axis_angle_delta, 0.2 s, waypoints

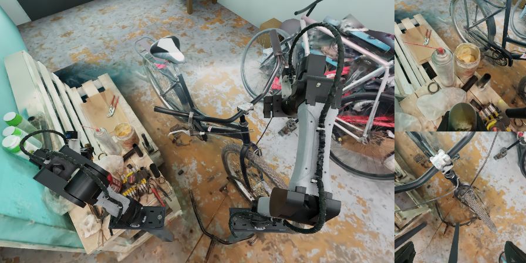R 283 -271 564, 47 0 -89, 0 -100 0, 93. L 254 464 335, 81 -3 -59, 0 -100 5, 23. Camera -139 -25 1111, 53 3 -85, 2 -100 -3

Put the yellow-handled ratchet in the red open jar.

right position: 0.0 0.0 0.0
left position: -0.3 -0.3 1.8; rotation: 0.20 -0.87 -0.44 7.8; gripper: 0.0
